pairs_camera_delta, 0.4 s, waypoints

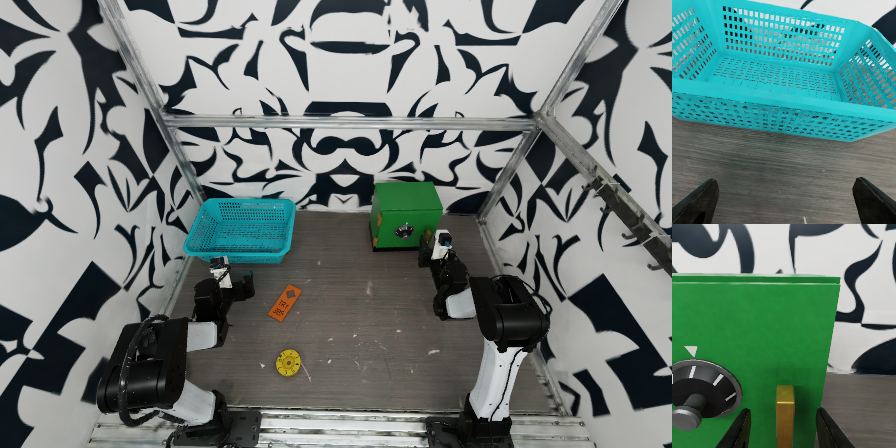R 305 48 920, -7 -76 64, 100 -5 5, 46. L -315 162 885, 0 -44 90, 99 -12 -6, 94. Camera 873, 1 -65 -76

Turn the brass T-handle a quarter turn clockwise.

R: position x=-3 y=-5 z=+17 rotation rx=-1.6 ry=-0.1 rz=+0.1 grip=-1 | L: position x=+0 y=+0 z=+0
